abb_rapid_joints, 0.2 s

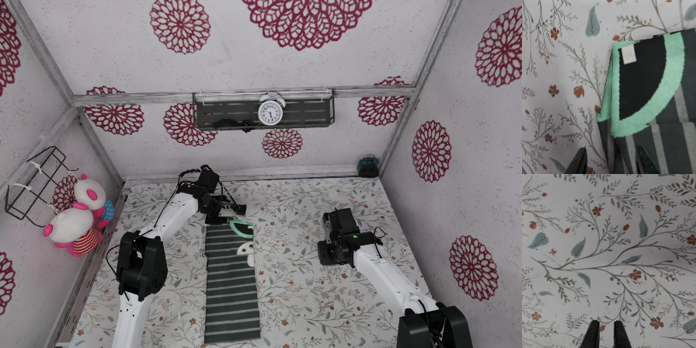R joints 8 86 59 -40 -3 4, 333 -248 99, 39 10 -92, 10 -99 -7, 13. L joints -18 141 124 -51 16 80, 516 79 59, 26 -38 -89, -93 14 -33, 39. Camera -61 -44 887, 69 -1 -72, -3 -100 -2
T_ROB_R: MoveAbsJ [7.8,86.1,58.6,-39.9,-3.1,3.9], vmax, fine, tool0;
T_ROB_R: g_MoveTo 12.6;
T_ROB_L: MoveAbsJ [-18.4,140.8,123.7,-51.4,16.0,80.0], vmax, fine, tool0;
T_ROB_L: g_MoveTo 39.4;

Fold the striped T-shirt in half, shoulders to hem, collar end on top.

T_ROB_R: g_MoveTo 12.2;
T_ROB_L: MoveAbsJ [-18.4,140.5,122.8,-51.0,16.0,79.7], vmax, fine, tool0;
T_ROB_L: g_MoveTo 40.0;
